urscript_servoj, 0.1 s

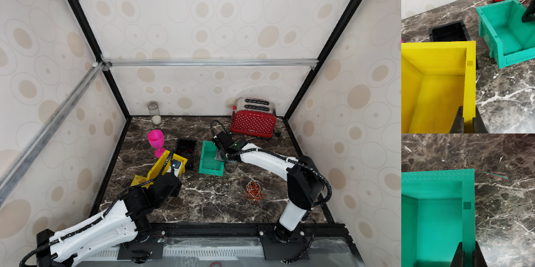R joints 42 101 75 -39 17 48, 342 -65 114, 49 5 -87, -14 -98 -13, 9. L joints -56 40 32 -35 -28 -16, 198 162 171, 76 -27 -59, -40 -91 -11, 9. Camera -129 61 866, 64 -1 -77, 0 -100 1
servoj([0.7286, 1.7711, 1.3123, -0.6853, 0.3008, 0.8393]) # right
rq_move(230) # right
servoj([-0.9769, 0.6927, 0.5516, -0.6102, -0.4810, -0.2713]) # left
rq_move(230) # left

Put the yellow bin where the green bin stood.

servoj([0.7312, 1.7756, 1.3107, -0.6795, 0.3024, 0.8429]) # right
rq_move(255) # right
servoj([-0.9738, 0.6766, 0.5412, -0.6010, -0.4705, -0.2582]) # left
rq_move(255) # left
